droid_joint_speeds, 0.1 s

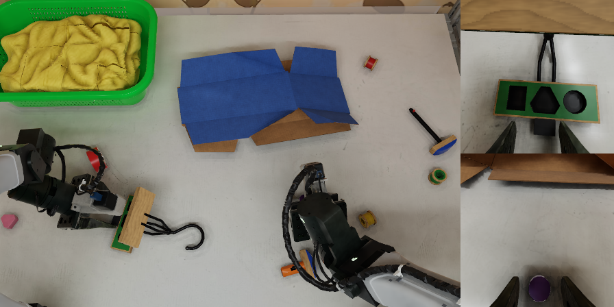R joints 38 75 16 12 20 18, 264 -173 23, 72 13 -68, 20 -98 2, 44. L joints 5 100 48 -49 42 110, 234 212 23, -10 -68 -73, -98 17 -3, 45. Camera 14 -27 834, 40 1 -92, 0 -100 -1

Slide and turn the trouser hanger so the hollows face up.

[0.00, -0.03, -0.01, -0.02, 0.01, -0.02, 0.53, 0.00, 0.02, 0.00, 0.00, -0.01, 0.00, 0.53]
